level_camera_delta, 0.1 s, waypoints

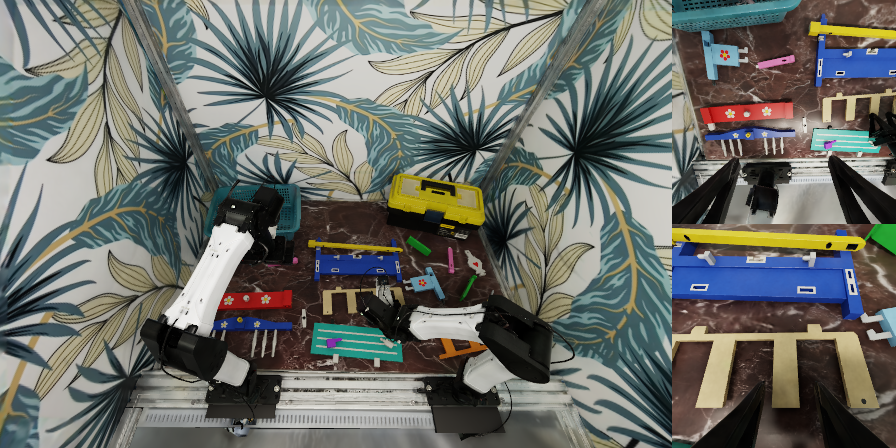R 162 858 355, -1 76 65, 100 -2 4, 54. L -165 632 384, 0 98 19, 100 0 -1, 93. Camera 893, 2 78 63, 100 -2 0

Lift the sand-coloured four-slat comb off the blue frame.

R495508510499498502499 L500500499501499500500
